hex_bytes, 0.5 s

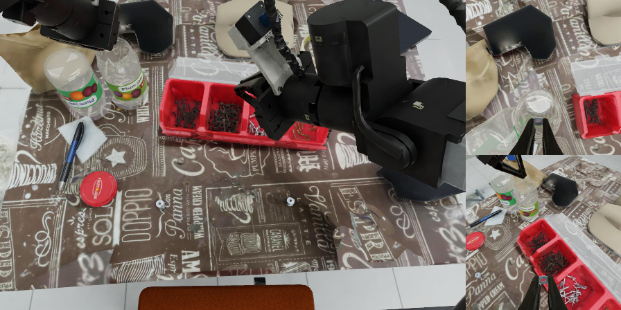R 26 377 282, -63 56 54, 65 0 76, 10. L -193 404 399, 12 87 48, 97 0 -24, 11. Camera 559, 2 90 43, 100 -2 0

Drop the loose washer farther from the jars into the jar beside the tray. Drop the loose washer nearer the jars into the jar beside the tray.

9287B694780E843809F048007FC800800800800AC9
